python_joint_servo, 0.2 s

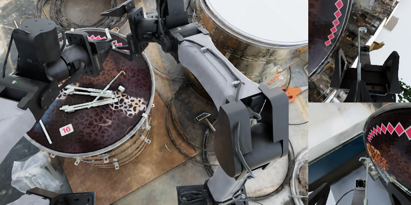R joints 16 105 85 -11 -51 90, 436 38 567, 29 90 -32, -50 -14 -85, 92. L joints -18 77 61 -8 23 -108, 385 42 587, 68 -62 -39, 57 11 82, 6. Camera 35 -46 1038, 37 -3 -93, -6 -100 1
right.servo_j([0.285, 1.835, 1.476, -0.184, -0.898, 1.565])
right.gripper.move(0.092)
left.servo_j([-0.307, 1.340, 1.066, -0.143, 0.401, -1.886])
left.gripper.move(0.006)

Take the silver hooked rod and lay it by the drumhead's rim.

right.servo_j([0.291, 1.850, 1.500, -0.184, -0.923, 1.570])
left.servo_j([-0.304, 1.312, 1.063, -0.087, 0.421, -1.875])
left.gripper.move(0.000)
